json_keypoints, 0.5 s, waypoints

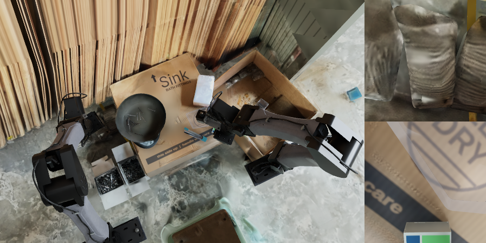R 187 -181 210, 15 13 -98, 67 -75 0, 26. L 427 254 142, 27 -1 -96, 17 -98 6, 59. Camera 34 40 1243, 23 -10 -97, -42 -91 0
{"right": {"points": [169.3, -197.1, 327.9, 171.6, -164.2, 210.2, 202.4, -198.6, 210.3]}, "left": {"points": [394.6, 255.1, 257.3, 433.4, 214.6, 144.0, 419.7, 292.5, 139.2]}}

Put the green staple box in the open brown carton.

{"right": {"points": [172.9, -257.7, 370.6, 184.3, -234.6, 253.0, 197.5, -249.6, 253.0]}, "left": {"points": [395.1, 256.0, 258.0, 433.5, 214.9, 145.0, 420.2, 292.3, 139.7]}}
